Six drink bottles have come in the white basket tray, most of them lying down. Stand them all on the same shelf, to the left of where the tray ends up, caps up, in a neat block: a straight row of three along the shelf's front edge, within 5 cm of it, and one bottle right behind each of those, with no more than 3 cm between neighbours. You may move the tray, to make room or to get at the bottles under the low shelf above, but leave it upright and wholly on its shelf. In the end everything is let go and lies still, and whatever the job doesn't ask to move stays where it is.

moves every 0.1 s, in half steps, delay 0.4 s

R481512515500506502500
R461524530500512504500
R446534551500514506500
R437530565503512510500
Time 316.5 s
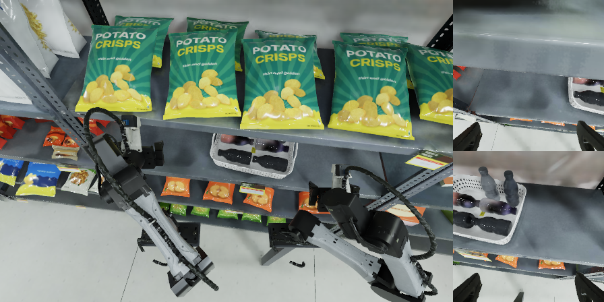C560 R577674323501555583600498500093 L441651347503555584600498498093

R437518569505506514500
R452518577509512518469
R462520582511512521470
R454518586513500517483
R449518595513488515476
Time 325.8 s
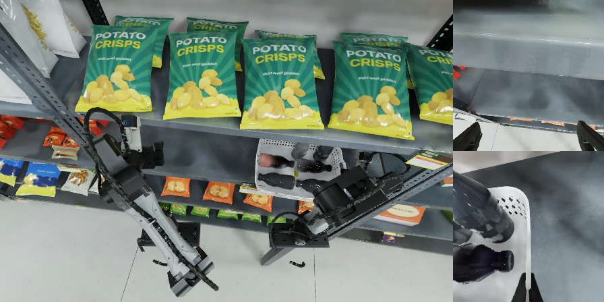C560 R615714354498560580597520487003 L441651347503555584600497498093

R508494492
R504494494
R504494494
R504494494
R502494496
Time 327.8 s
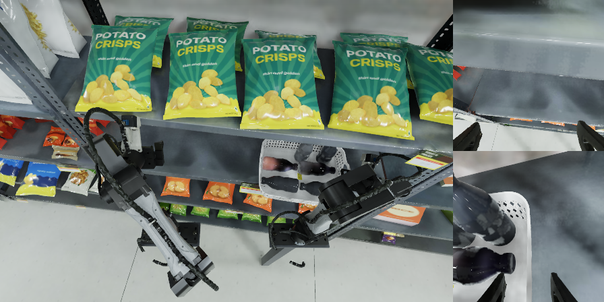C560 R618712352496559580597523488046 L441651347503555584600497498093

hold
R499482490
R497462482
R491430474498502498500
R489404473498504496500
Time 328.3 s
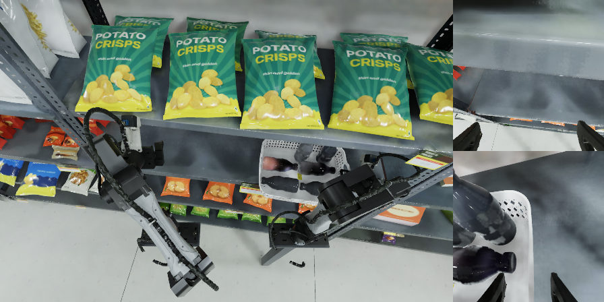C560 R617713352496559581597522488046 L441651347503555584600497498093

R461398490497514490505
R432406505495522486505
R413454514494526492520
R415502516492528500518
R433538513490534508510
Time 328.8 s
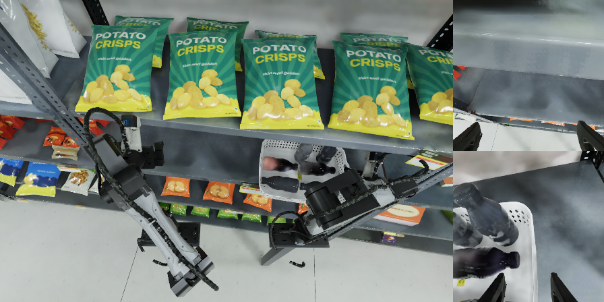C560 R617701349502558581598517486047 L441651346503555584600497498093

R472534507492532506500
R479520511498532500513
R477510515502534494513
R451510522504530492507
R479504513504530492500
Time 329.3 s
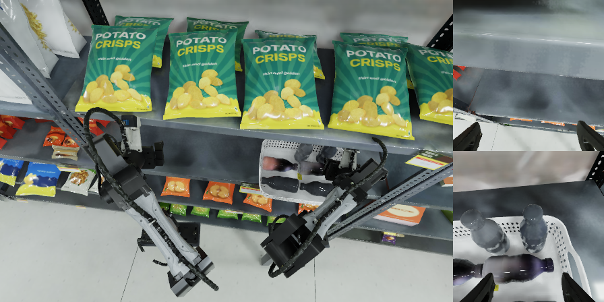C560 R596693353511558581598507482067 L441651346503555584600497498093

R491498512510538492500
R491504514509540490500
R469504518513534489500
R485494517515534489500
R515492523518538491500
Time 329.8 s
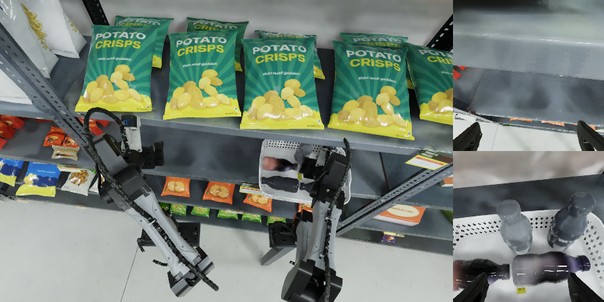C560 R583697356516558580597505477080 L441651346503555584600497498093

R527496529516536491500
R528500531514528493500
R518494531516520493500
R513486529518516495500
R509482530518514495500
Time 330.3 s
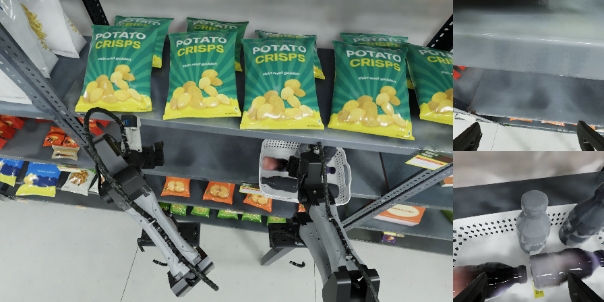C560 R574702359525556579595501470080 L441651346503555584600497498093

R509484526516512495500
R509488526514510495500
R507490524514510495500
R507488520512510497500
R507484514512508497500
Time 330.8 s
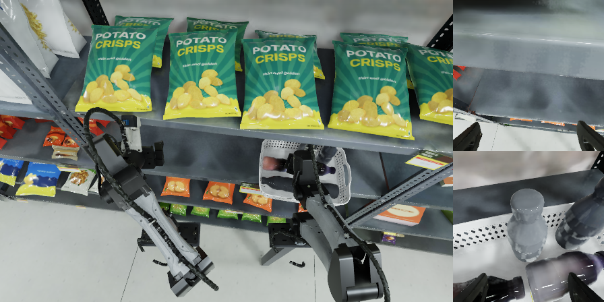C560 R575705363532554578593499463080 L441651346503555584600497498093

R510482509510508497500
R510480507510508497500
R510484505508508498500
R510484505508508498500
R508486506508506498500
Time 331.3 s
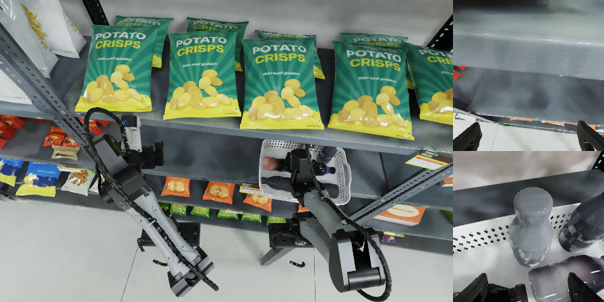C560 R575707365533554578592499462080 L441651346503555584600497498093

R504490504506504498500
R502494502
hold
hold
hold
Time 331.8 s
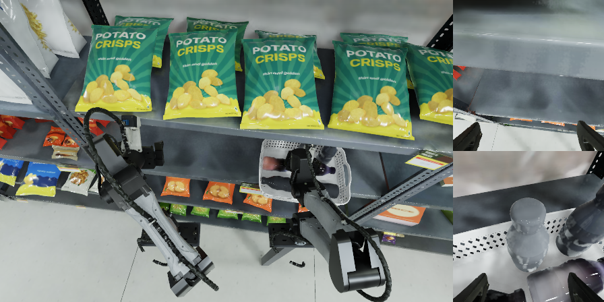C560 R576705366536550579591499459080 L441651346503555584600497498093

hold
R505508514
R509514530
R514520543
R512520547
R509504550506494502500
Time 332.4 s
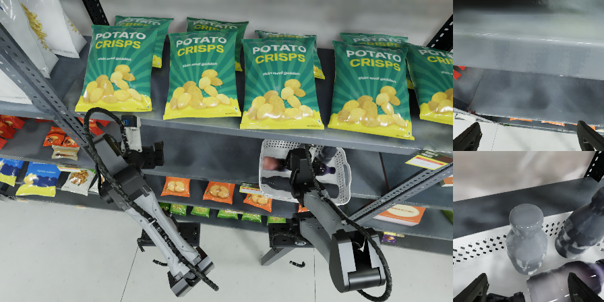C560 R577705367537549579591499458080 L441651346503555584600497498093

R504484548512492501500
R502480546512492501500
R500480542510492499500
R500484540508494500500
R502486536506494500500
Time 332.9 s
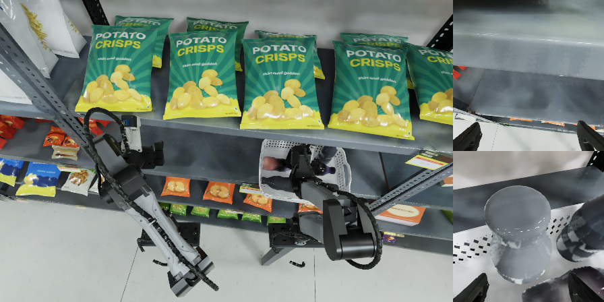C560 R580713371539553575590497456080 L441651346503555584600497498093

R504490534506494500500
R506490532506494500500
R504490530506494500500
R499486526506494500500
R497484522506494498500
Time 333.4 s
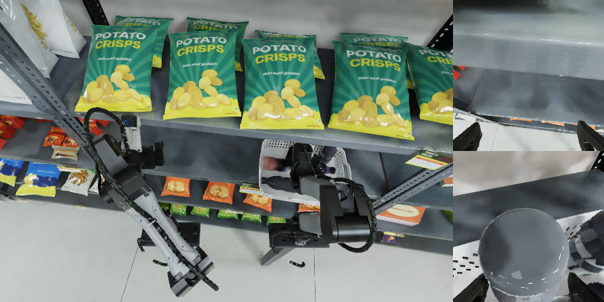C560 R581713375538552577590499456080 L441651346503555584600497498093

R497484520504494498500
R499486518
R499488516
R499492512
R498498504
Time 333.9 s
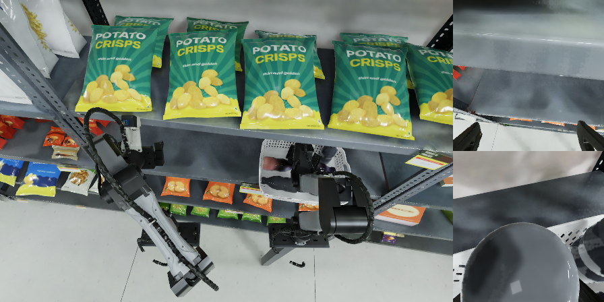C560 R582714377538551577590500457080 L441651346503555584600497498093

hold
hold
R500500500500500500460
R502500500500502500460
R500500500500502502478
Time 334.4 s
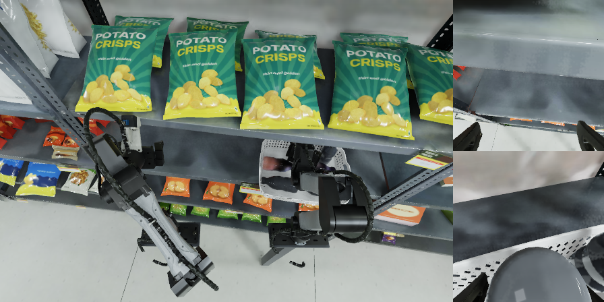C560 R581712379536550579591499459080 L441651346503555584600497498093

R500500500500500502483
R500500500500500502483
R500500500500500500483
hold
hold
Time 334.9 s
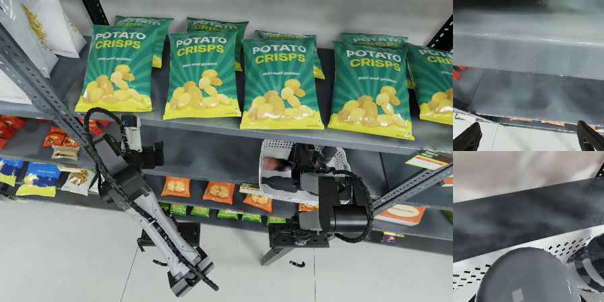C560 R581712379536550579591499459057 L441651346503555584600497498093

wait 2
R494482500502500500490
R488464501504498500490
R472440497510494497490
R454414498520488497490
R430390496532482496490
R419380488538480496490
R405384479538478498490
R400394471536478500490
R411420472526482503490
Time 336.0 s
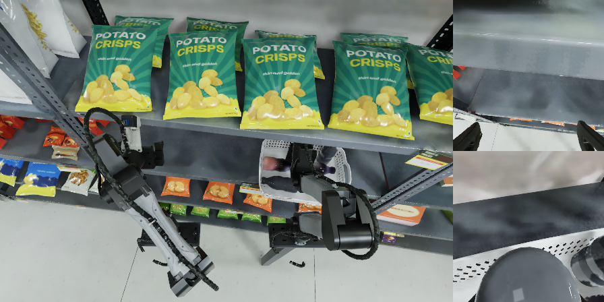C560 R575706378531549582594499465057 L441651346503555584600497498093

R425438478518486503490
R435446485512490503490
R458450492512496505490
R452452496510496505490
R444458499508494506490
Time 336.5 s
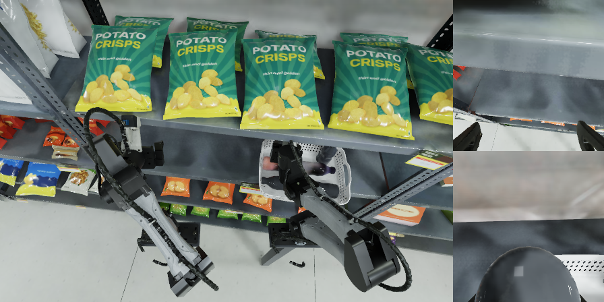C560 R553689373510532594599503489057 L441651346503555584600497498093

R424462498504490504490
R442464501506494506490
R444468501504494506490
R440474503504494504490
R422476502502490502490
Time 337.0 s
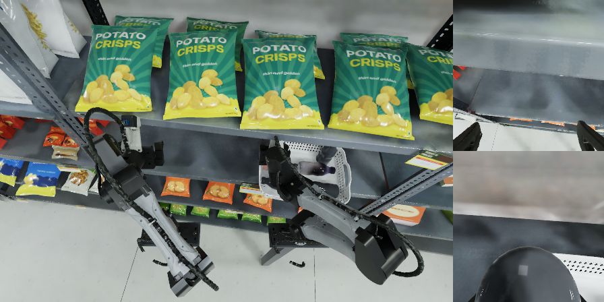C560 R539686371499533594600500501057 L441651346503555584600497498093

R438474503502494504490
R440474505504494506490
R436478507504494508490
R420484506502490506490
R434480507504492508490
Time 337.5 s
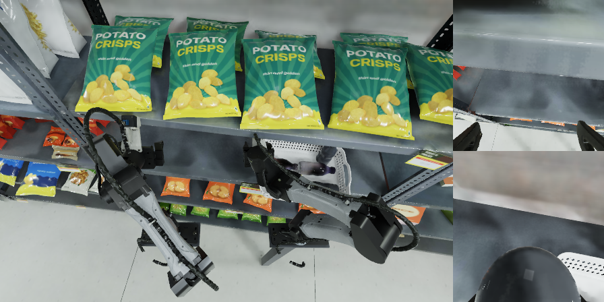C560 R524687370489539592599497513057 L441651346503555584600497498093

R432476509505492512490
R424476512505490514490
R405480513503484514490
R420478510505486514490
R421476512507486516490
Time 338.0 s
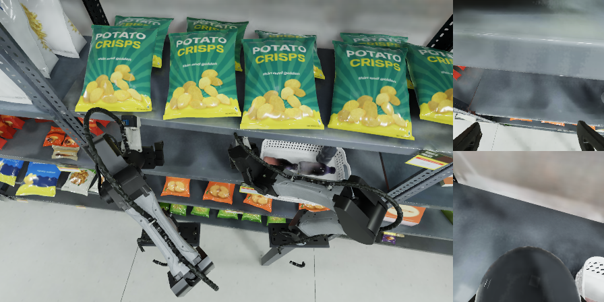C560 R511690369483544588597494522057 L441651346503555584600497498093

R415476516507486516490
R399480521507482516490
R415476518507484516490
R417474520509484516490
R413474522509482514490
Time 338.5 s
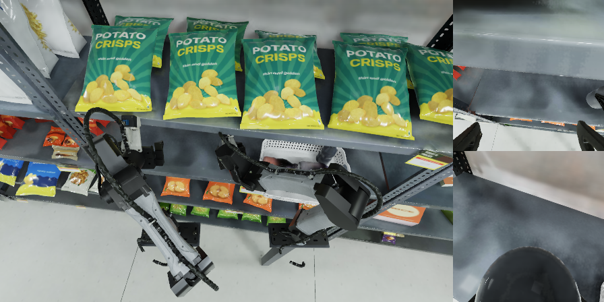C560 R498694370476548584595494531057 L441651346503555584600497498093

R397478529509480514490
R413476522509482514490
R415478522509482514490
R411476525511480513490
R397480531511478513490
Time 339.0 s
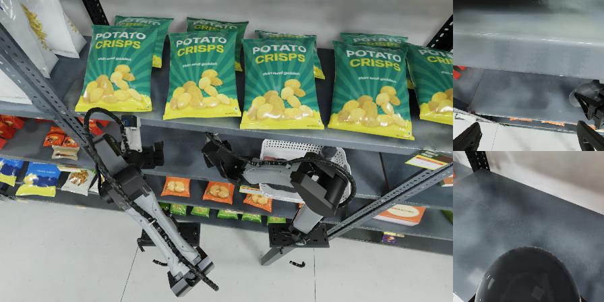C560 R484698374467551580592496540057 L441651346503555584600497498093

R415476524511482513490
R417476524509482514490
R413474526509480514490
R398476533509478514490
R419478528509482512490
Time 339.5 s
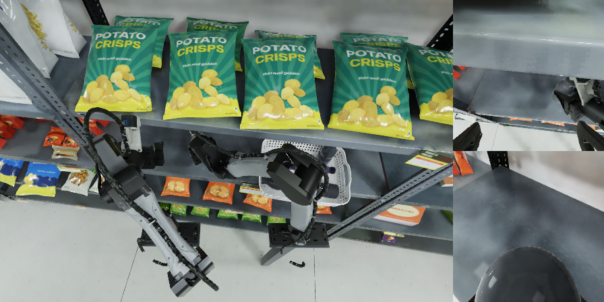C560 R470702378459552574587497550057 L441651346503555584600497498093

R421482524508482510490
R419484524508480510490
R403484529508478510490
R423484524506482508490
R425488516506482506490
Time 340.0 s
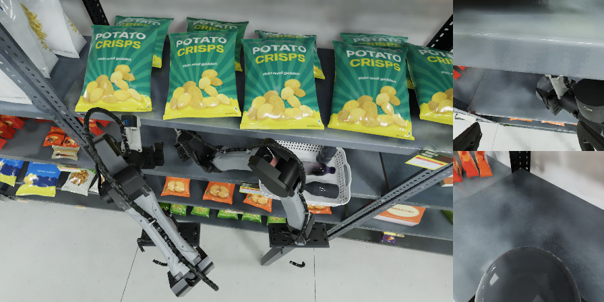C560 R455705383450552569580499559057 L441651346503555584600497498093

R423490512506482506490
R417490514506482506490
R424490512506484506490
R438496503506486506490
R448496499506488506490
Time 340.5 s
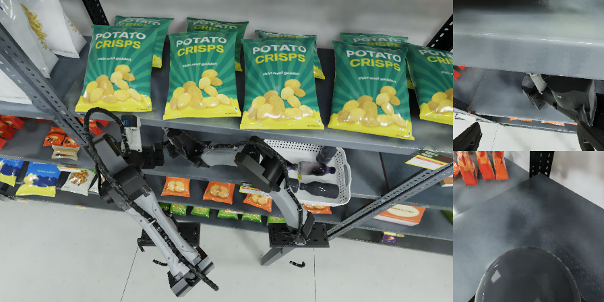C560 R441708387442551563574500567057 L441651346503555584600497498093

R454496496506490506490
R460494498506490506490
R464488498508492508490
R466486500508494508490
R468490500506494508490
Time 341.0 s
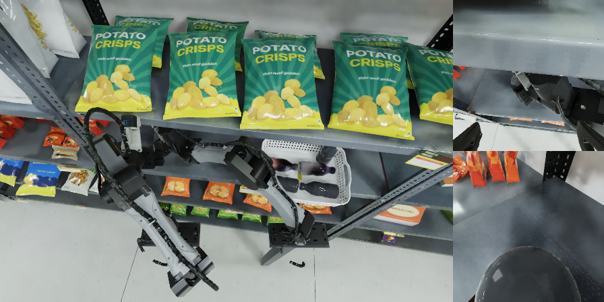C560 R431712390438552559569500572057 L441651346503555584600497498093

R466492498506494508490
R468496496506494506490
R474496495506494506490
R478496493504494504490
R484496493504496504490
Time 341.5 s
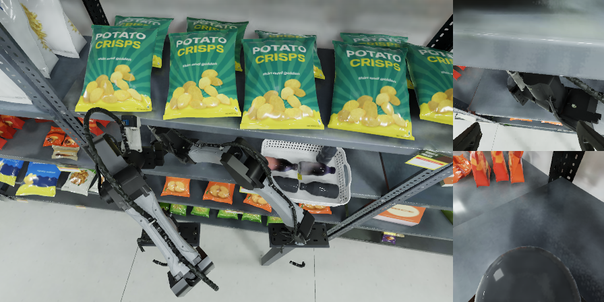C560 R427713391437551558568500574057 L441651346503555584600497498093

R484496493504496504490
R484496493504496504490
R484496493504496504490
R486496493502496504490
R488496495
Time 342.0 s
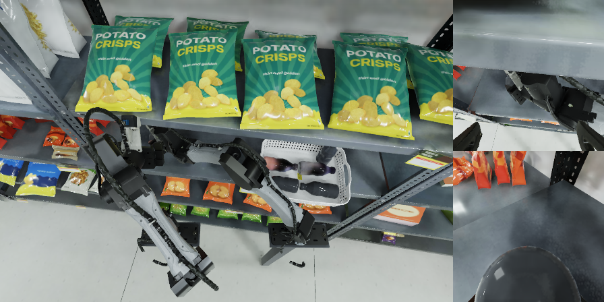C560 R425713391436550558567499574057 L441651346503555584600497498093

R492496496
R494496498
hold
hold
hold
hold
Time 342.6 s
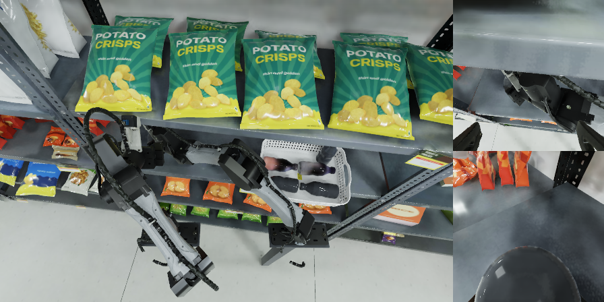C560 R424713390434549558566499575057 L441651346503555584600497498093

R500498500500500502515
R500498502500500502515
R502498502500500500513
R506508500
R510514499498502494500
R510514499498502494500
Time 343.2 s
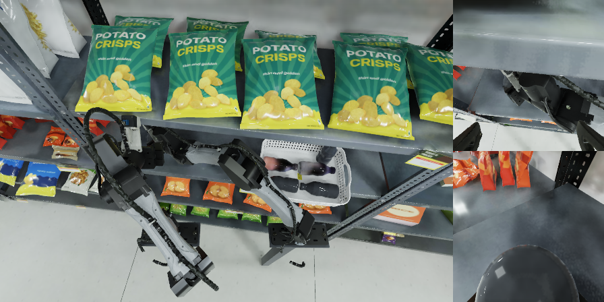C560 R423712390433547557565500576064 L441651346503555584600497498093

R525508485498502494500
R543502470498502494500
R566492455
R570452454
R558418465507504512500
R561410485509510516500
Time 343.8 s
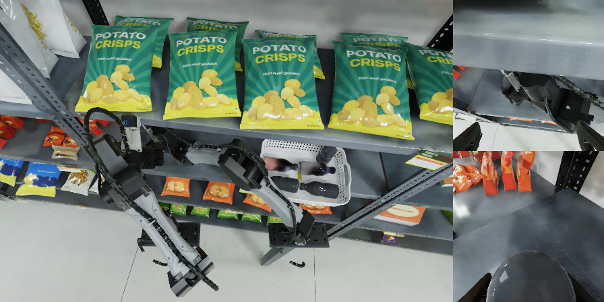C560 R424714389433548557565500576070 L441651346503555584600497498093

R572426498507516512500
R588450504502520508500
R573464510500518506500
R579468516500520506500
R587466520500522506500
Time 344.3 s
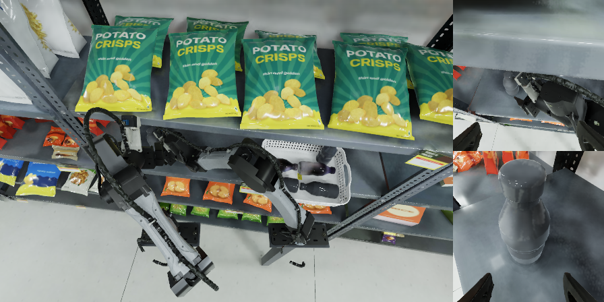C560 R437712380435552556565499576070 L441651346503555584600497498093

R603466515500524504500
R581464514502520504500
R579460514502520506500
R585466510502522506500
R602474507500524502500
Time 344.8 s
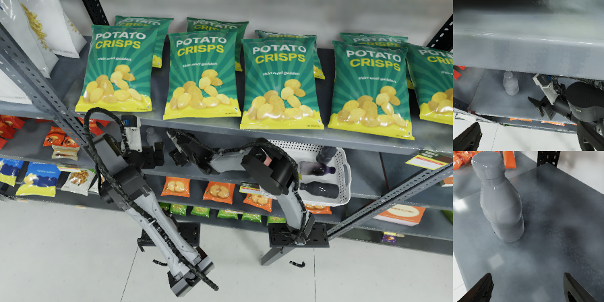C560 R451710379440553559570500571070 L441651346503555584600497498093

R585476510500522504500
R583472510502522504505
R588478506500522502505
R604482503500524500500
R586480506500522502500
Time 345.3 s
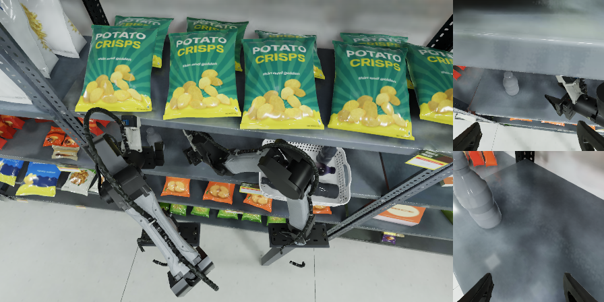C560 R466707379446554564577501564070 L441651346503555584600497498093

R588482504500522500500
R594490499498522498500
R610496494496526496500
R592496497498522498500
R590498495498522498500
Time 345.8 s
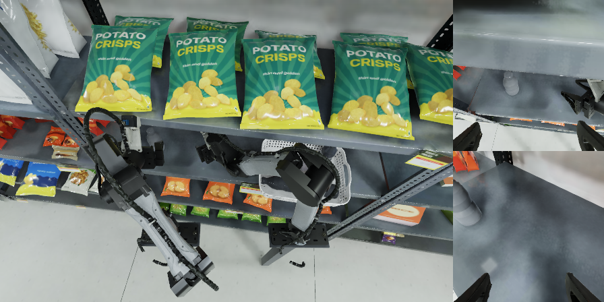C560 R480703379452553570583502556075 L441651346503555584600497498093

R596502493496522496500
R610504490496526496500
R592500491498522496500
R590502489498522496505
R595508487496522496505
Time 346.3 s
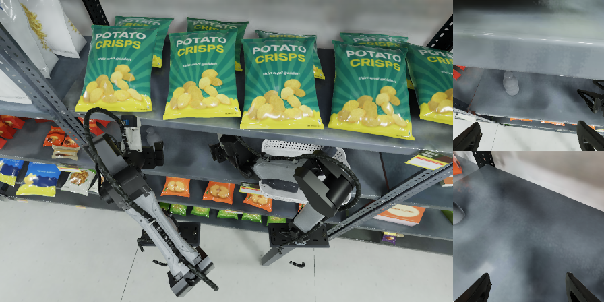C560 R494701379458553574588502548075 L441651346503555584600497498093

R611512486496526496500
R591508487496522496500
R587510486496522496500
R591512483496522496500
R609516478494526496500
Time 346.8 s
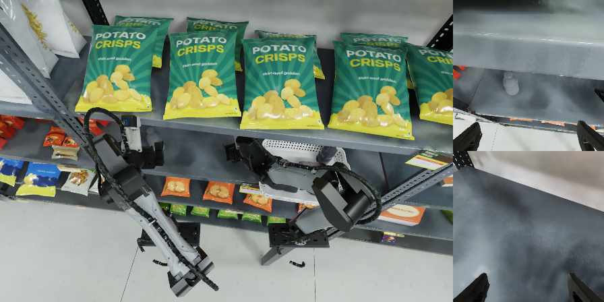C560 R510699378467553578593502537079 L441651346503555584600497498093

R589514481494522496500
R583514480494520496500
R587520478494522494500
R603524473494524494500
R581520476494520496500
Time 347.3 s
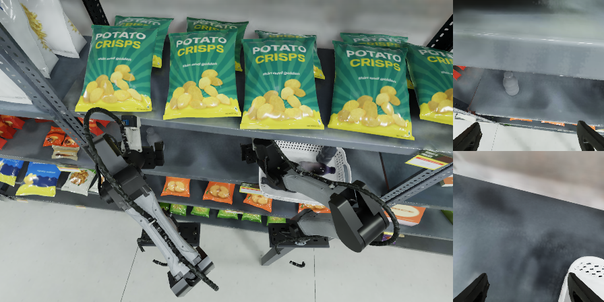C560 R526698376477552583597503525079 L441651346503555584600497498093

R579520474494518496500
R581522472494518494500
R596526467492522494500
R575524470494516494500
R571524470492516494500
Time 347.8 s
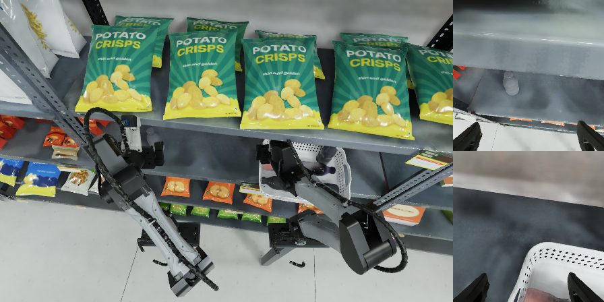C560 R541697375489551586599503511079 L441651346503555584600497498093

R574528466492518494500
R590526463492522494500
R570526466492516494500
R566526467492516496500
R568530465492518496500
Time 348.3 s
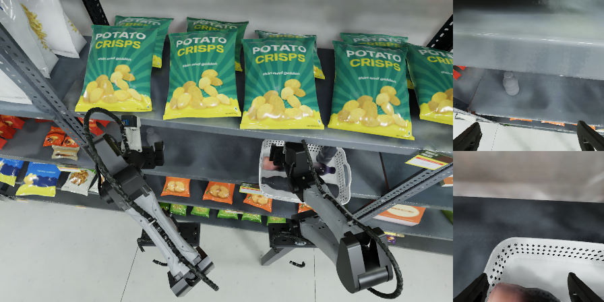C560 R556696372501550587600503497079 L441651346503555584600497498093

R582530462492522496500
R562526467492516496500
R559528469492516496500
R563530469494516498500
R572532466494520498500
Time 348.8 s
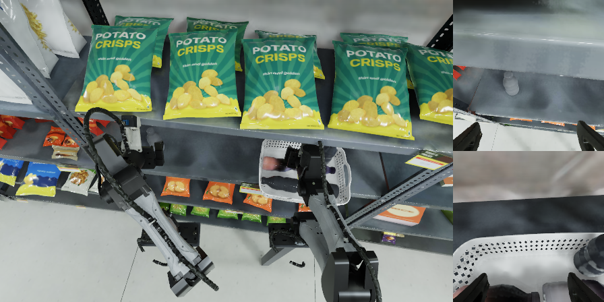C560 R572696368516549586598503481079 L441651346503555584600497498093

R561526471496516498500
R541522488498508498500
R532522500500504498500
R530520506502504498500
R526520507500504498500
